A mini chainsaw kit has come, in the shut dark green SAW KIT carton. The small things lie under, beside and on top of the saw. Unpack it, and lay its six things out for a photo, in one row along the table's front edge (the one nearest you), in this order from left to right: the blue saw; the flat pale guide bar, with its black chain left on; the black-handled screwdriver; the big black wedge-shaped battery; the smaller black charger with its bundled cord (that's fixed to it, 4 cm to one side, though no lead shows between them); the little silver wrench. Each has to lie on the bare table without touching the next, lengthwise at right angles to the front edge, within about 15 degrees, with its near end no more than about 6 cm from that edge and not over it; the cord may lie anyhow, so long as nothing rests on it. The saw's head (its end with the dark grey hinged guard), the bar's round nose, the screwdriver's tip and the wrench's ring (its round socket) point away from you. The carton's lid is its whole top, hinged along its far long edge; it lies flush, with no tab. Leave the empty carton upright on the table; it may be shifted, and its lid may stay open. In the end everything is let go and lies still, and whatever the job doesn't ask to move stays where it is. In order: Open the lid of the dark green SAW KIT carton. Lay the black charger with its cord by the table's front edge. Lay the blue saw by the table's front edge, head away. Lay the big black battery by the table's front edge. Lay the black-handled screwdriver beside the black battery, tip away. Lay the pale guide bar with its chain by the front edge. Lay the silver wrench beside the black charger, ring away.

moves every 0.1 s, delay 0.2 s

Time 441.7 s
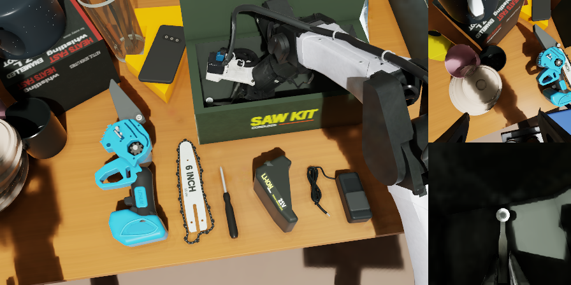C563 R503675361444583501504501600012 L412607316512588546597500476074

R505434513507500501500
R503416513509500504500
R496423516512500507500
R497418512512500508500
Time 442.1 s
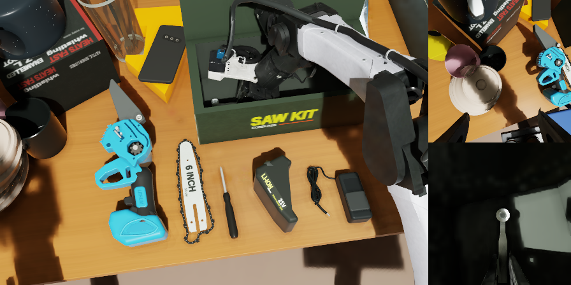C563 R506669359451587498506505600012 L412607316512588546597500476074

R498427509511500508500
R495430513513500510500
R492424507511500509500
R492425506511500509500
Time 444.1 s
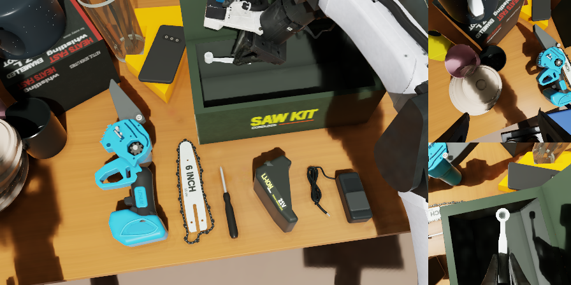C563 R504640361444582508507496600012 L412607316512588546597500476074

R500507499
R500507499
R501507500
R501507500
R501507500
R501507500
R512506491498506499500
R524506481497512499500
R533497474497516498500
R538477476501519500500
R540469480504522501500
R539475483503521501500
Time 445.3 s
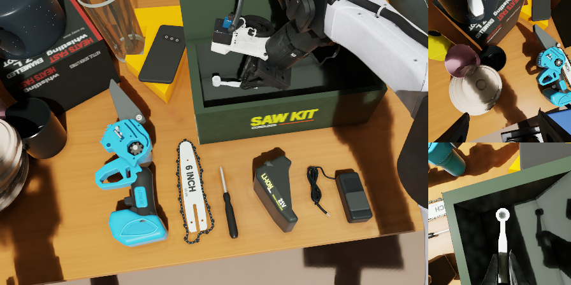C563 R508647353446584506514501599012 L412607316512588546597500476074

R540484481502522500500
R540491480501522499500
R539493481500521499500
R539491482501522500500
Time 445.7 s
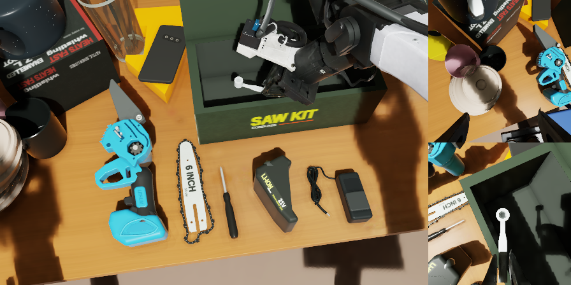C563 R519642344448583520534499594012 L412607316512588546597500476074

R540492481502523500500
R538493482502521500500
R538494483502522500500
R540497482501523499500
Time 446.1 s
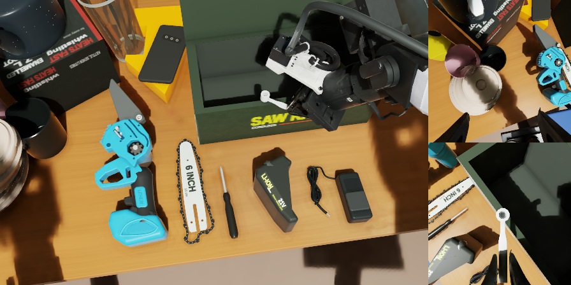C563 R529642335452583529551500586012 L412607316512588546597500476074

R538499483501521499500
R539501485502522499500
R540504484501523499500
R537505485500521499500
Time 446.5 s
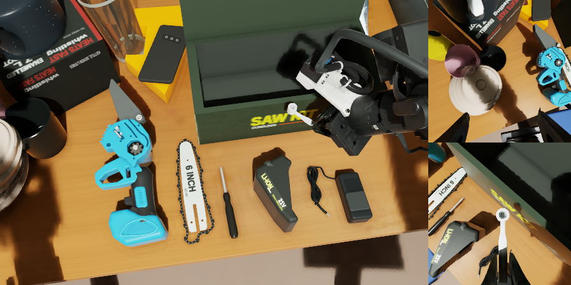C563 R537642329457583536564500577012 L412607316512588546597500476074

R538506487501522499500
R540508486501523498500
R536508487501521498500
R537509488501522498500
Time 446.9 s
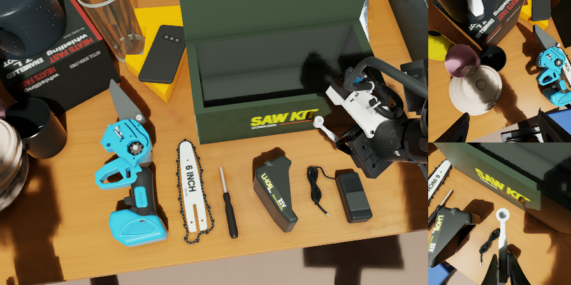C563 R548646321465583543579501562012 L412607316512588546597500476074

R539512487501523498500
R537512488500521498500
R536514488501521498500
R537518488501521498500
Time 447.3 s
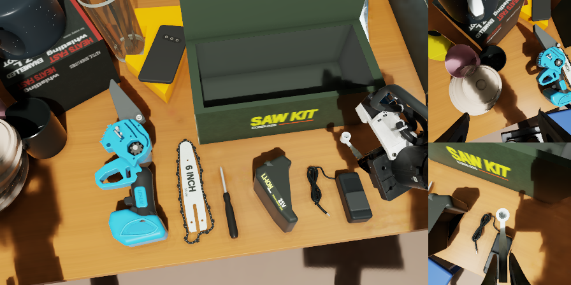C563 R557649316473584548588501548012 L412607316512588546597500476074

R536519487500520498500
R533524489500519497500
R530528490500517497500
R528531489500516497500
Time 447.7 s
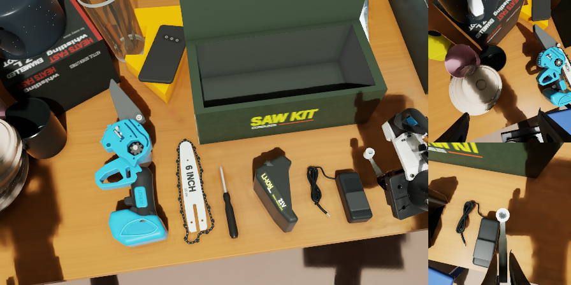C563 R565656311482584551595501532012 L412607316512588546597500476074

R523523492500513498500
R517520497500509498500
R513518500501507498500
R511520499500505498500
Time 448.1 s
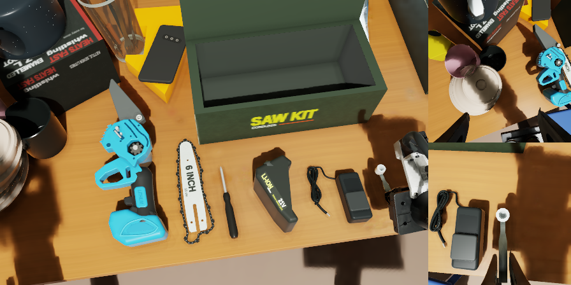C563 R571665308488584552598501521012 L412607316512588546597500476074

R510519497499505498500
R509515499499505498500
R509512499500505498500
R509510499500505498500
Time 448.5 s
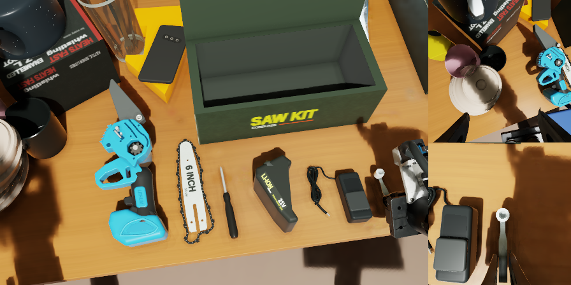C563 R572671308489584553598501519012 L412607316512588546597500476074

R509510499500504497500
R509510500499504497500
R509510499499504497500
R509507499499504498500
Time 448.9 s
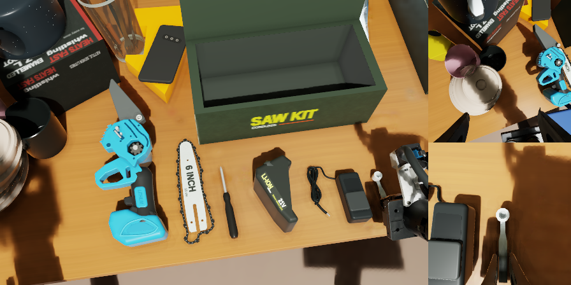C563 R572674308489584554598501519012 L412607316512588546597500476074

R509503499500504498500
R509501500500504498500
R509501500501504497500
R509501501501504497500
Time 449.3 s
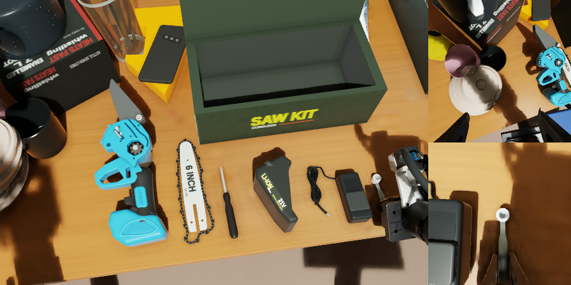C563 R572676307489584553598501518012 L412607316512588546597500476074

R508500501501504498500
R507500500500504498500
R505500500500503499500
R504500500
R502500500
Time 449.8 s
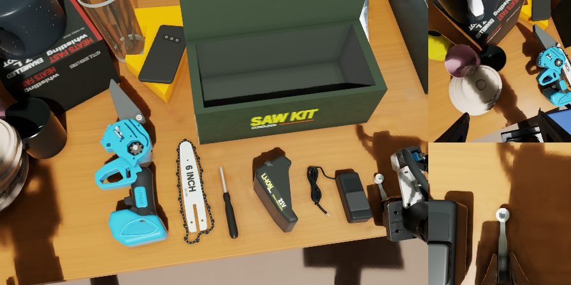C563 R574676307491584553599500516012 L412607316512588546597500476074

hold
hold
hold
hold
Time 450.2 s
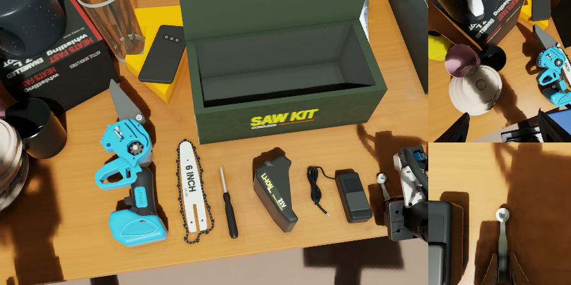C563 R575676307493584553599499515012 L412607316512588546597500476074

R499500500500499500514
R499500500500499500511
R499500500500499500505
hold
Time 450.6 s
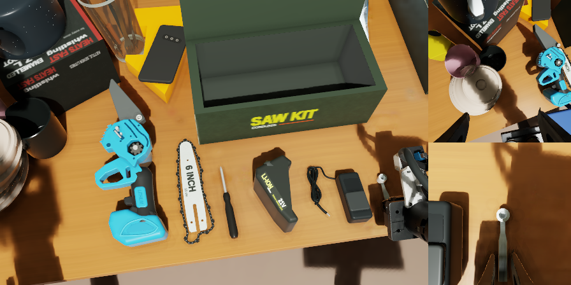C563 R575676307493584553599499514024 L412607316512588546597500476074

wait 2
R500488506503499500506
R500475511506500499506
R500465511506500499500
R501457513506500499500
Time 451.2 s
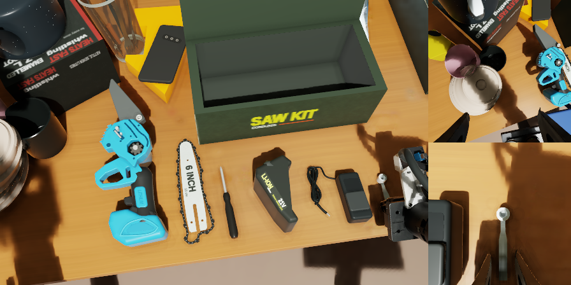C563 R574676307493585553599499514027 L412607316512588546597500476074

R501446508505500500508
R502438502504500500508
R503431497506500499512
R504429494507499499509
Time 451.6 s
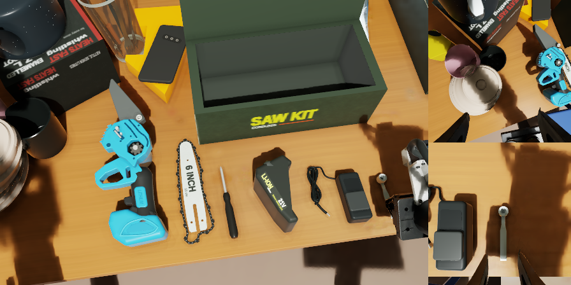C563 R574664304493586551599500514035 L412607316512588546597500476074

R504436488505499499505
R503441485503498500500
R500458493504498500500
R499473502505497501500
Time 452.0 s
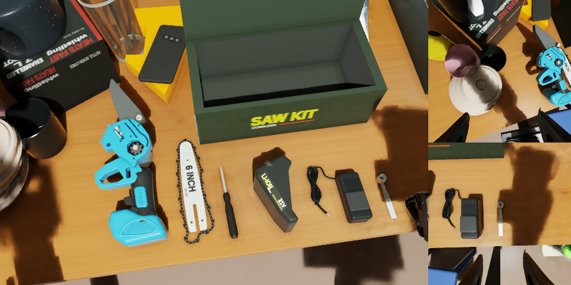C563 R576645297495586551599498512044 L412607316512588546597500476074

R497486504504497501500
R497488504503497501500
R497488504503498501500
R497488504503498501500
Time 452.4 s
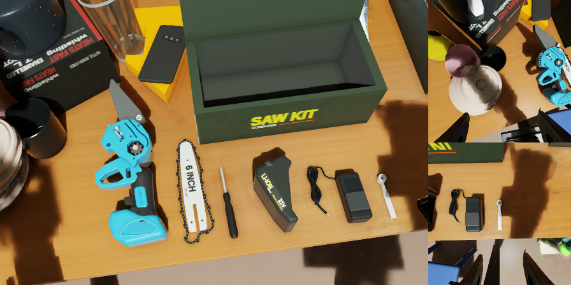C563 R577642297495585552599498513044 L412607316512588546597500476074

R498491503
R498495502
R499498501
hold
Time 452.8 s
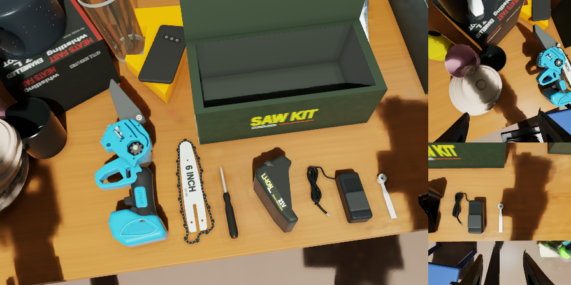C563 R576639298494584554599498514044 L412607316512588546597500476074

hold
hold
hold
hold
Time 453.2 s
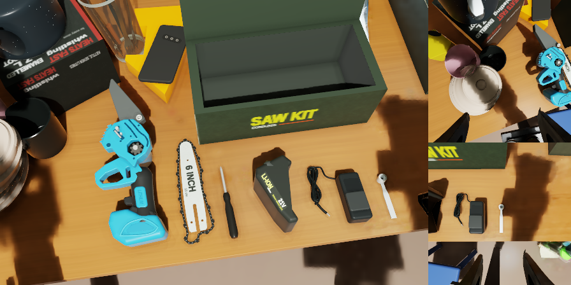C563 R576639298493584554599498515044 L412607316512588546597500476074

hold
hold
hold
hold
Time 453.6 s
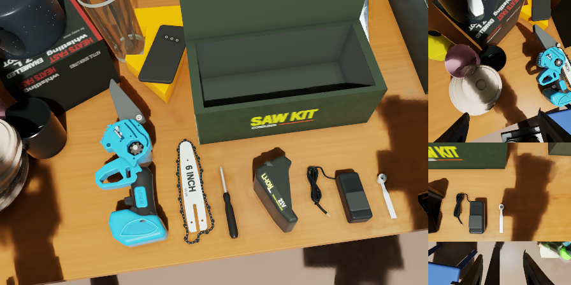C563 R576639298493584554599498515044 L412607316512588546597500476074

hold
hold
hold
hold
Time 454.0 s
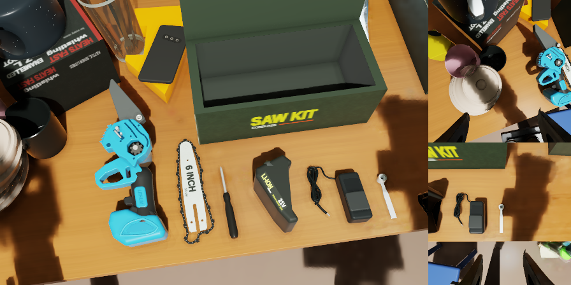C563 R576639298493584554599498515044 L412607316512588546597500476074

hold
hold
hold
hold
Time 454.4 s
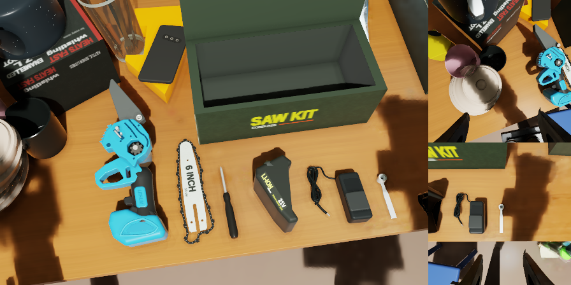C563 R576639298493584554599498515044 L412607316512588546597500476074

done
